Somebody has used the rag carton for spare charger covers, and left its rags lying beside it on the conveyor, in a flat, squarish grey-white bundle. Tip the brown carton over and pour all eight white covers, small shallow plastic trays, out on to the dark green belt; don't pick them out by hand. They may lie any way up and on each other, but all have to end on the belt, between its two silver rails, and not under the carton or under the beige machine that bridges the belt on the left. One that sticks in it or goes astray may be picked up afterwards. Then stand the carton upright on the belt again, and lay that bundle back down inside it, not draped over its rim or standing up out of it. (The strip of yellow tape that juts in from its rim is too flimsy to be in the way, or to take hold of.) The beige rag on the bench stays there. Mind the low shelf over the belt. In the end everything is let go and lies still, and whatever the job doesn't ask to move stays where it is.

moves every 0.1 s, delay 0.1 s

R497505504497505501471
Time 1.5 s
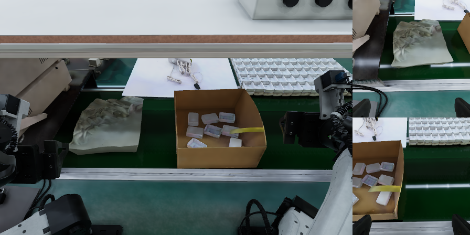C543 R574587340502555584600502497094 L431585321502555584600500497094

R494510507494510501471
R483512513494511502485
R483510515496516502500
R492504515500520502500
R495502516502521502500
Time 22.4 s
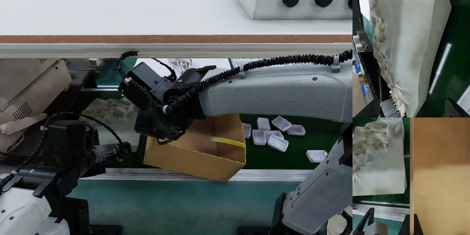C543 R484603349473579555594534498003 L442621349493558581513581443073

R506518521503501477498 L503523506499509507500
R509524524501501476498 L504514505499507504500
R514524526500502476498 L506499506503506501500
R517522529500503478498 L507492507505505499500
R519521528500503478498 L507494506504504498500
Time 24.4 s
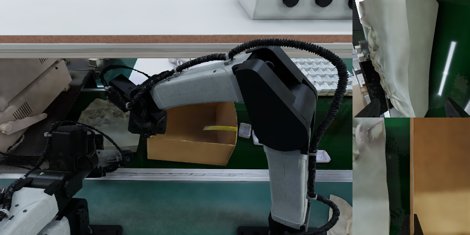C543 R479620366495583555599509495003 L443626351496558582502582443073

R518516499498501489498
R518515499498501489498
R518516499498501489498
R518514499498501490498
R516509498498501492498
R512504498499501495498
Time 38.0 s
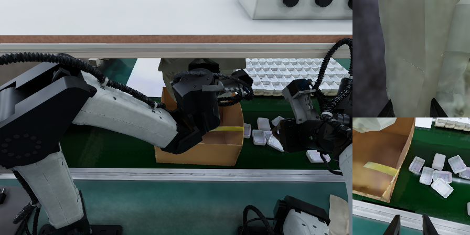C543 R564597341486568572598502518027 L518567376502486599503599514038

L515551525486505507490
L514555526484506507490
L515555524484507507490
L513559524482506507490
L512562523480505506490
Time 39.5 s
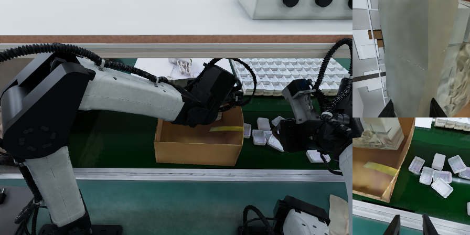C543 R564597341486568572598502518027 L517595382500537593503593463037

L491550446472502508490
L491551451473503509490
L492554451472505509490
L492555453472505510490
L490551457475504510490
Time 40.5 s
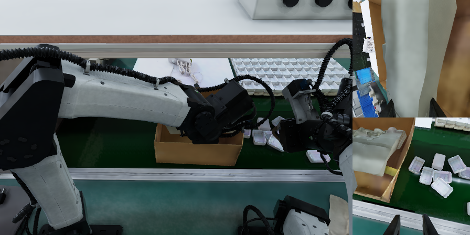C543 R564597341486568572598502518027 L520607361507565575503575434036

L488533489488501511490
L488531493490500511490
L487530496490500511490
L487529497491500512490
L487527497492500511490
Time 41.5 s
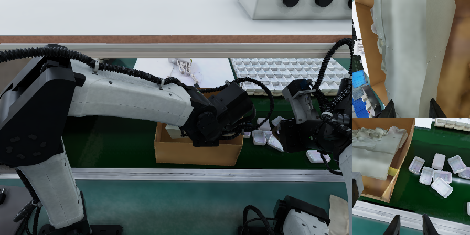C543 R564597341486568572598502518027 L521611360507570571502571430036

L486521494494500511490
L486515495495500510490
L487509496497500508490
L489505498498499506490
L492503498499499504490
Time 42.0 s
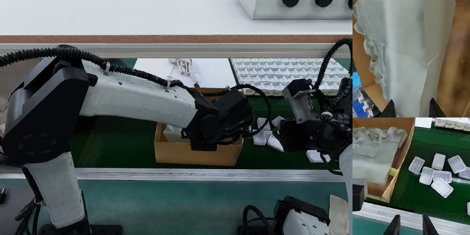C543 R564597341486568572598502518027 L519616359503574567497567426035

L495502499
L497501500
hold
hold
hold
L500494507501500500539
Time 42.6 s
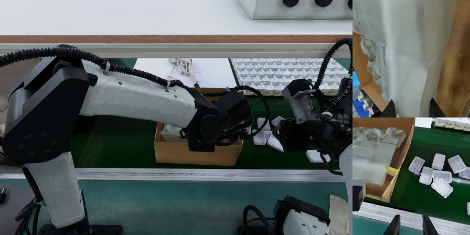C543 R564597341486568572598502518027 L518617359501575566495566425035

L501488513501500500539
L500486510501500500532
L501497496498503501500
L500490483497503502500
L500477475497503501500
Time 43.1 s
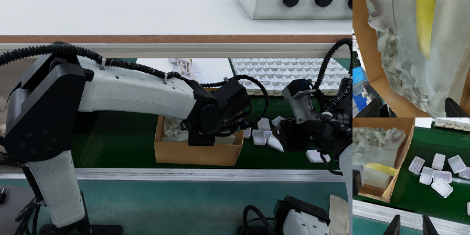C543 R564597341486568572598502518027 L517612363500573569498568427073

L500460465498502500500
L499447457
L496456467
L491473480
L488492490
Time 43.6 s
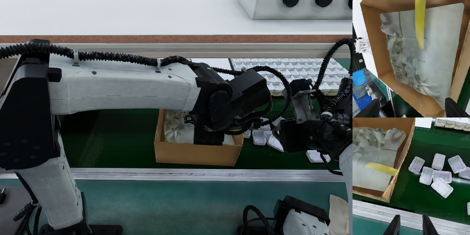C543 R564597341486568572598502518027 L521599353503574568496568426073

L490498494
L495497495
L497496497
L498496498
L499497499
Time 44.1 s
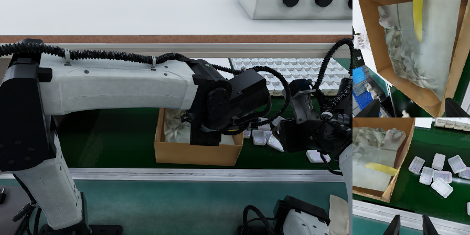C543 R564597341486568572598502518027 L518598351500574567496567426073

hold
L500503499
L500504499
L500503499
L500503499
hold
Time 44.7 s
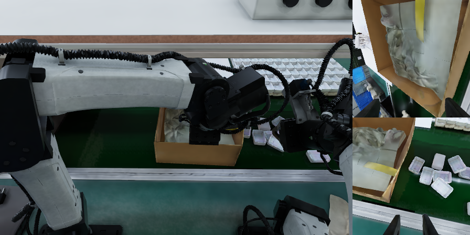C543 R564597341486568572598502518027 L517597351500574567497567426073

hold
hold
hold
hold
hold
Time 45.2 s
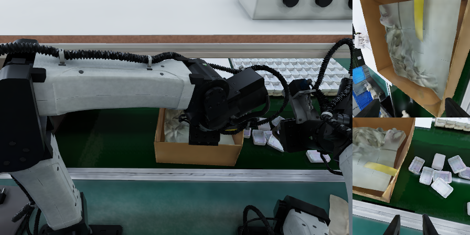C543 R564597341486568572598502518027 L517598351500574567496567426073

hold
hold
hold
hold
hold
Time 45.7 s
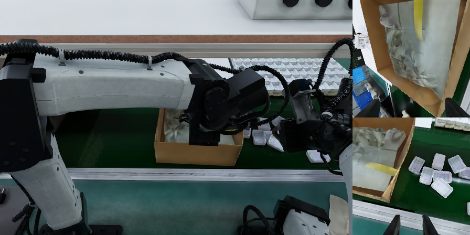C543 R564597341486568572598502518027 L517598351500574567496567426073

hold
hold
hold
hold
hold
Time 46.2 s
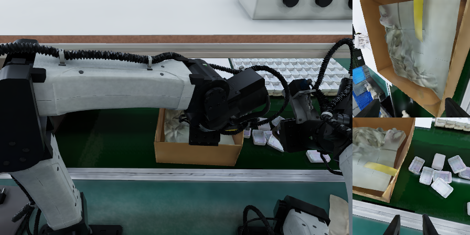C543 R564597341486568572598502518027 L517598351500574567496567426073

done
